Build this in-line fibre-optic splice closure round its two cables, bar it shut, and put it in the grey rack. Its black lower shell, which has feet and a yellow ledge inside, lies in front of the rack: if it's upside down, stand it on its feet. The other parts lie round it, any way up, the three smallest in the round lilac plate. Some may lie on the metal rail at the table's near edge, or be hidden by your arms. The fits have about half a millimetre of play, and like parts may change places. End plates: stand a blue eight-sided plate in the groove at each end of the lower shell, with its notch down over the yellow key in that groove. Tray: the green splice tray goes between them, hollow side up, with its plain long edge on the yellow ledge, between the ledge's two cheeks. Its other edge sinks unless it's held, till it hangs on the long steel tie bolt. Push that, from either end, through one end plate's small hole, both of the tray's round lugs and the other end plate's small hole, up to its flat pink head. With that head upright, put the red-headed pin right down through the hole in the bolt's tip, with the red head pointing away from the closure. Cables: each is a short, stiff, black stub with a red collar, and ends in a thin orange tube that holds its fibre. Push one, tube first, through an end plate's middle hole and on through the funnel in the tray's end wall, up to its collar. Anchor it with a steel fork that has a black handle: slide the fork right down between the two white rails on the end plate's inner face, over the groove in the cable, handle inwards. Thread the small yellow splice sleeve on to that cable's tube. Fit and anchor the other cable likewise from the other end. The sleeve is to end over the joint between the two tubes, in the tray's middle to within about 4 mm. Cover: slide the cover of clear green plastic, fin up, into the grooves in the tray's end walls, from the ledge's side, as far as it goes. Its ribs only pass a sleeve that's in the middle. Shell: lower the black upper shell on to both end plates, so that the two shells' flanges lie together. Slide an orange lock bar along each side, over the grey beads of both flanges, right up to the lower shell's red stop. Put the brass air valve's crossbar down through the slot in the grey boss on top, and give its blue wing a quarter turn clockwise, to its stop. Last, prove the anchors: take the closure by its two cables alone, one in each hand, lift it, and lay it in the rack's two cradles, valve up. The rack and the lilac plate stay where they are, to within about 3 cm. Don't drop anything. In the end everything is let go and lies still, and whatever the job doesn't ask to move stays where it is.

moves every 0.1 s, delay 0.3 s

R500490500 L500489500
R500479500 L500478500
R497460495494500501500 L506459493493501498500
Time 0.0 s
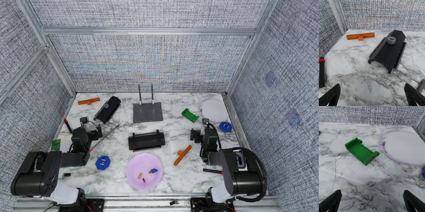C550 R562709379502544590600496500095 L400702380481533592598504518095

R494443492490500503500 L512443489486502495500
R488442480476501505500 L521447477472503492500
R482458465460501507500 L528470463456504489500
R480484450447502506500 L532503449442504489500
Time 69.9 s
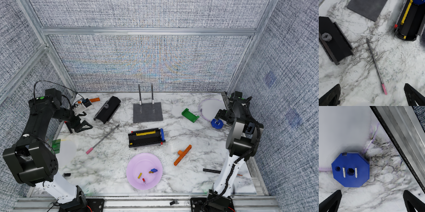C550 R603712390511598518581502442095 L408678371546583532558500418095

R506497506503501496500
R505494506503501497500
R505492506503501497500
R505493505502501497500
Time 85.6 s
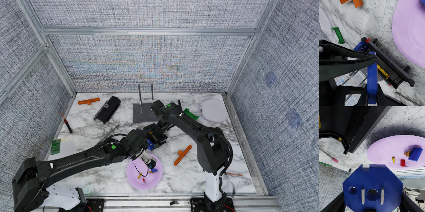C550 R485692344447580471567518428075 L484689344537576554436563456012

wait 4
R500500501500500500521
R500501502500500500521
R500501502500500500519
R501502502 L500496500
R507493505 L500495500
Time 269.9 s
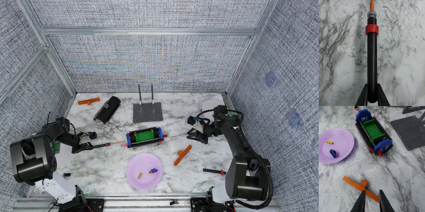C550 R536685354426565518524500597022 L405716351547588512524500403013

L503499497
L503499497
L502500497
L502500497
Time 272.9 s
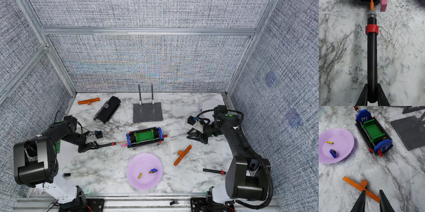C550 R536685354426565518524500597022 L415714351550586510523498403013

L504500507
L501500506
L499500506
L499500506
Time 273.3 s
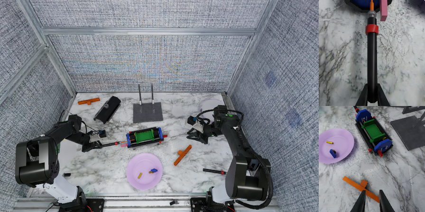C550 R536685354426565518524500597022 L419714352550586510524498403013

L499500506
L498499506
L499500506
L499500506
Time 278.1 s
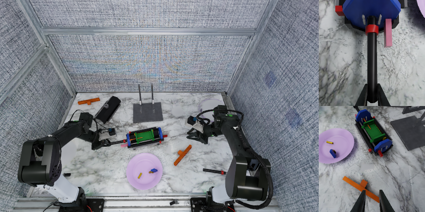C550 R536685354426565518524500597022 L430714356549586512524500403014

L507499504
L503499503
L500500503
L500500502
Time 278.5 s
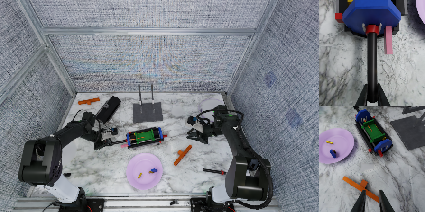C550 R536685354426565518524500597022 L433714356549586512524500403014

hold
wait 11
L500500500499500500514
L499500499499500500514
L499500499499500500509
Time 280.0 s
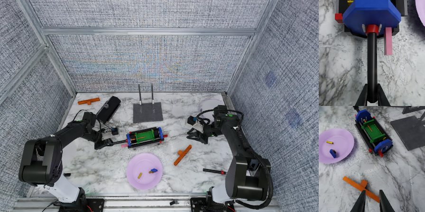C550 R536685354426565518524500597022 L434714356549586512525499403014

L499501499
L499490499
L498478499
L489464492499499505500
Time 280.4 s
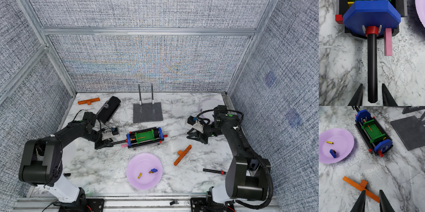C550 R536685354426565518524500597022 L434714356550586512524500403027

L481454482498498510500
L459462468495499524500
L441475459491499536500
L424496451486500545500
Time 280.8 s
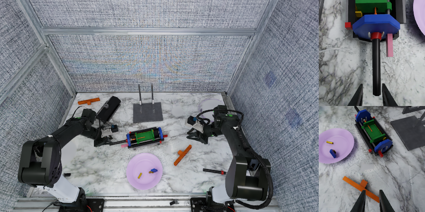C550 R536685354426565518524500597022 L433707358549586514525502403027

L412507447483499550500
L406512444482498549500
L406514440483497547500
L416517434483495540500
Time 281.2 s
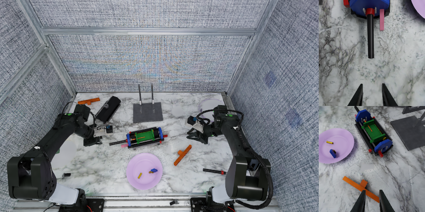C550 R536685354426565518524500597022 L423697352527595514523508403027

L426516433484494535500
L445516438487492525500
L458517443490491518500
L471520459494492512500
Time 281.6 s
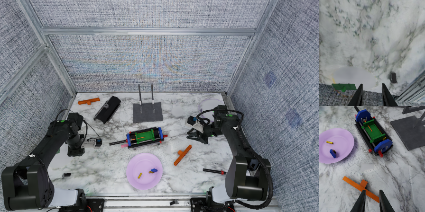C550 R536685354426565518524500597022 L396703335481598499526504403027

L478523472496493508500
L485521485497496505500
L489519492497498504500
L492513494497499504500
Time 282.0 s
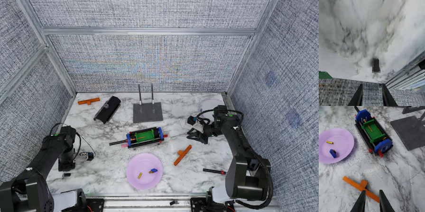C550 R536685354426565518524500597022 L386709319468594489534501406027

L493509493496499503500
L494505491496499503500
L494503489495499503500
L495503488495499503500
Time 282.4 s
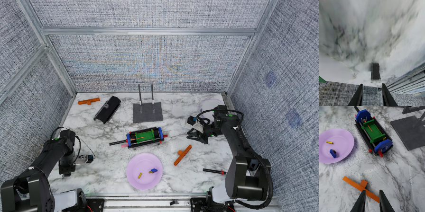C550 R536685354426565518524500597022 L384714319467594490536503407027

L495503487495499503500
L495503487494499503500
L495503487494499502500
L495503487494499502500
L495503487495499502500
L495503487495499502500
L496503487495499502500
L496503487494499502500
L496503487494499502500
L496503487494499502500
L496503487494499502500
L496503487494499502500
L496503488495499502500
L497502490496499501500
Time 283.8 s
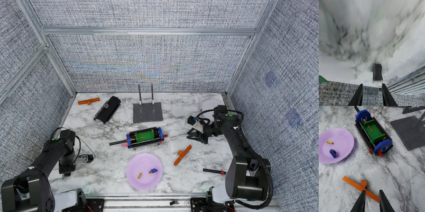C550 R536685354426565518524500597022 L384714320466594491536504407027

L499501493497500501500
L499500495
L500500495
L500500496
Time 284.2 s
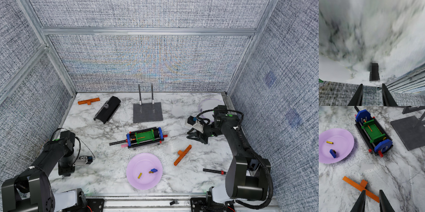C550 R536685354426565518524500597022 L383714318465593488537502407027

L500500496
L500500496
L500500496
L500500496
L500500496
L500500497
hold
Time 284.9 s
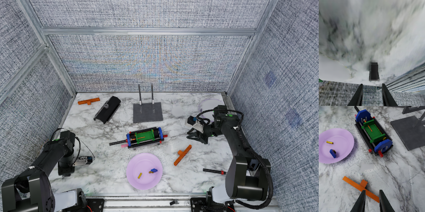C550 R536685354426565518524500597022 L382714317464593487537501407027

hold
hold
L500506500
L500511500
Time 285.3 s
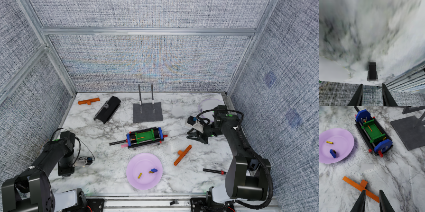C550 R536685354426565518524500597022 L383714317464592486536500407027

L500516501501501500500
L499517505
L498516508503501501500
L498515509503501501500
L498513509504500501500
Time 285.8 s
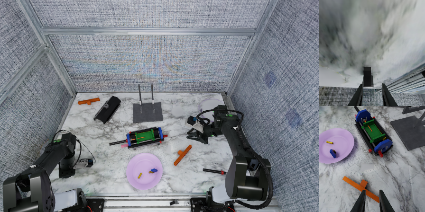C550 R536685354426565518524500597022 L383718314465592484536497407027

L498512508503500501500
L498507509504500501500
L498503509503500501500
L499501507503500501500
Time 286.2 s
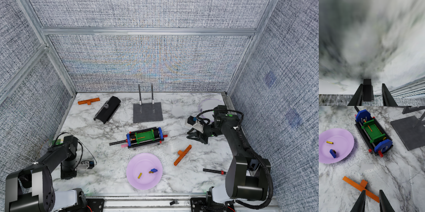C550 R536685354426565518524500597022 L383722314465592484536497407027

L499501506
L499501506
L499501506
L499501505
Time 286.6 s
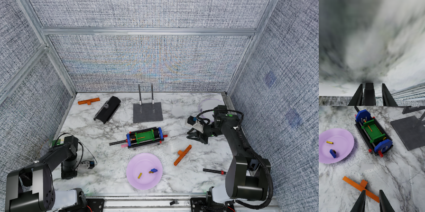C550 R536685354426565518524500597022 L383724315464592485536498407027

L499501505
L500500504
L500500503
L500500503
L500500503
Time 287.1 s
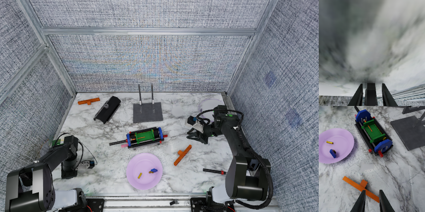C550 R536685354426565518524500597022 L383724316464592485536499407027

L500500503
L500500503
L500500503
L500500503
L500500502
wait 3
L500500501500500500473
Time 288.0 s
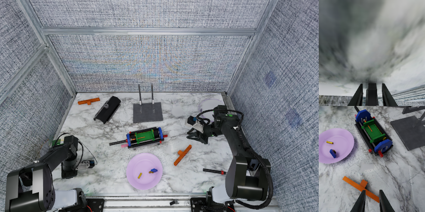C550 R536685354426565518524500597022 L383724316464592486536500407027

L500500501500500500473
L500500501500500500489
L500500501501500500490
L500500501501500499490
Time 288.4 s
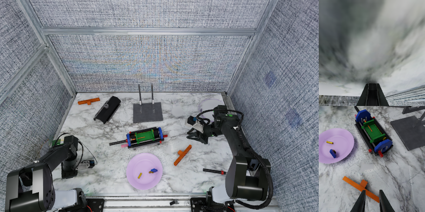C550 R536685354426565518524500597022 L382724316464592486536500407011

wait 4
L501489501
L501478501
L508460508502503499490
L516447516504505497490
L524446532504506495490
L529452542504504492490
L538462546503504490490
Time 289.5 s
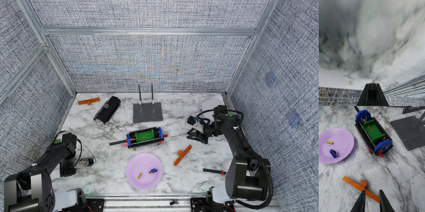C550 R536685354426565518524500597022 L383717319463592490534503406011

L546469545503504488490
L559472537504505487490
L567473532504505485490
L574475518504504483490
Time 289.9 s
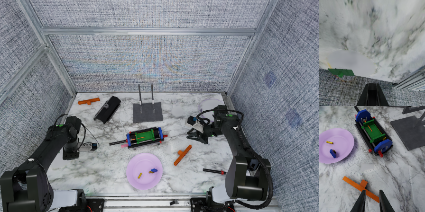C550 R536685354426565518524500597022 L391701336468595501526510404011

L577477508503503481490
L579478494501500478490
L580479488500498476490
L579483501498495475490
